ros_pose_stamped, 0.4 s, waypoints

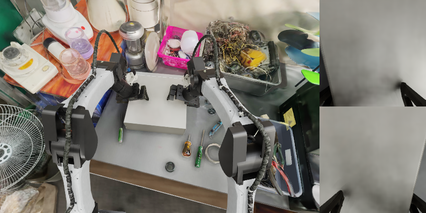R 480 -44 80, 18 37 -91, 1 -93 -38, 93. L 472 139 78, 14 -40 -91, -2 -92 40, 93. Camera 84 9 699, 50 4 -86, 9 -100 1
right_pose: {position: {x: 0.4803, y: -0.0438, z: 0.0803}, orientation: {x: -0.977, y: 0.012, z: -0.090, w: 0.192}}
right_gripper: {position: 0.0932}
left_pose: {position: {x: 0.4722, y: 0.1390, z: 0.0777}, orientation: {x: 0.976, y: 0.005, z: 0.071, w: 0.205}}
left_gripper: {position: 0.0932}

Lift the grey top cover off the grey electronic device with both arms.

right_pose: {position: {x: 0.4834, y: -0.0414, z: 0.0909}, orientation: {x: -0.974, y: 0.010, z: -0.101, w: 0.200}}
left_pose: {position: {x: 0.4757, y: 0.1360, z: 0.0906}, orientation: {x: 0.973, y: 0.002, z: 0.088, w: 0.211}}
